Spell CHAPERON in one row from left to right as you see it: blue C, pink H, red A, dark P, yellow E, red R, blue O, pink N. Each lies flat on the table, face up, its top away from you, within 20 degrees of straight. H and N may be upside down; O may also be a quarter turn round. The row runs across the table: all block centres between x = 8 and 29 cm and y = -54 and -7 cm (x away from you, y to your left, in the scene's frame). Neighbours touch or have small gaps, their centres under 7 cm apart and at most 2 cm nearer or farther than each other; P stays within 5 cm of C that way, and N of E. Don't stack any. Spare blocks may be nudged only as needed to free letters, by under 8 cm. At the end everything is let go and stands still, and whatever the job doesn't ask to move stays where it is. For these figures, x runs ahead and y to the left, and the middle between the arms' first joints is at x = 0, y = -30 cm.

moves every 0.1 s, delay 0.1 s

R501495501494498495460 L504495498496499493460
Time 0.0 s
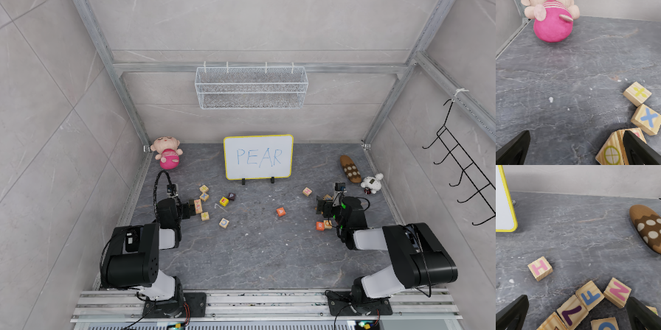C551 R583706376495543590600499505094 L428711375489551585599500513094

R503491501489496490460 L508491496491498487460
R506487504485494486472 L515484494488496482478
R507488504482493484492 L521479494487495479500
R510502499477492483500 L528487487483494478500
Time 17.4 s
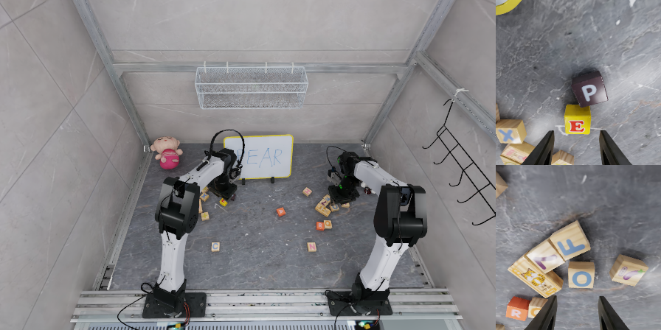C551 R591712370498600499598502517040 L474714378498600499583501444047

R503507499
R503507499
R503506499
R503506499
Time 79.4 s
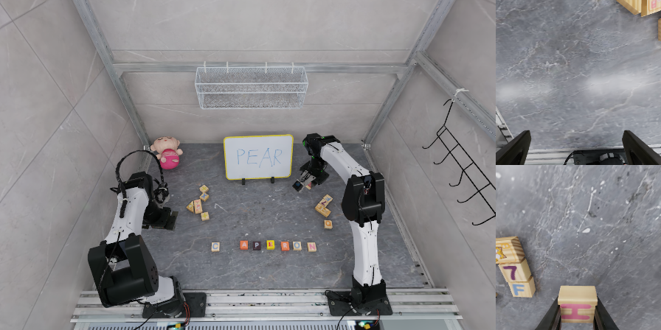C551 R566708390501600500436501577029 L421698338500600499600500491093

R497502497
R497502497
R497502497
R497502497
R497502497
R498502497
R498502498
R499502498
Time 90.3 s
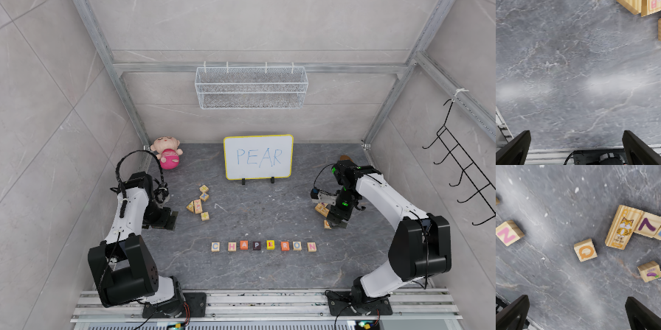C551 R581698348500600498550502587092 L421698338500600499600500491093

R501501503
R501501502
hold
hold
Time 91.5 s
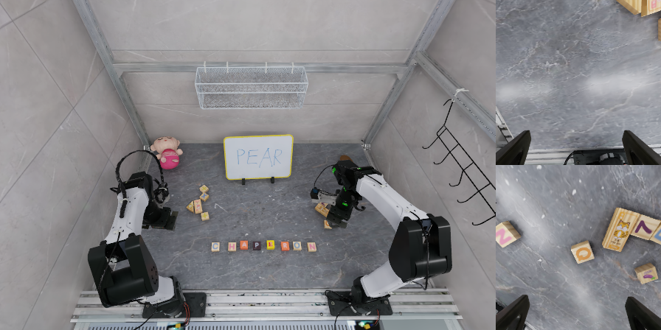C551 R581699348500600499549501587092 L421698338500600499600500491093

hold
hold
hold
hold
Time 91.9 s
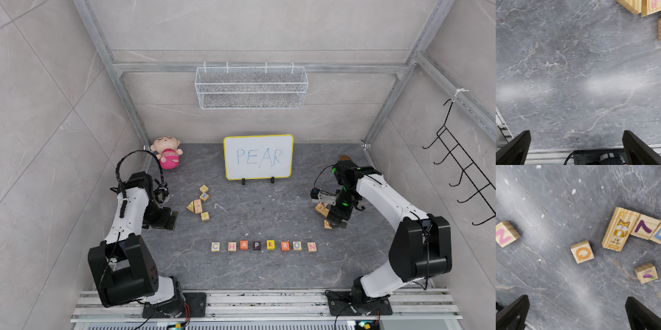C551 R581699348500600499549501587092 L421698338500600499600500491093

done
